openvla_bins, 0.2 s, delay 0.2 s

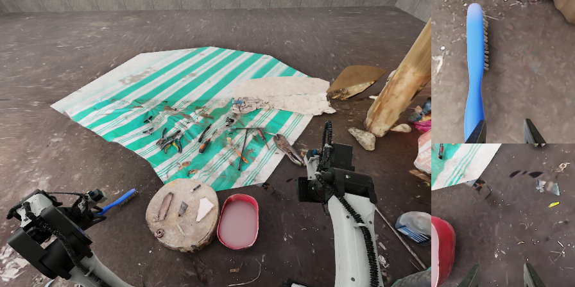R 282 149 639, 5 27 96, 100 3 -6, 40. L -442 274 789, 47 26 84, 62 58 -53, 35. Camera 813, -3 -68 -73

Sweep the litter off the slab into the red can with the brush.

128 128 128 128 128 128 108 129 128 129 128 128 127 98
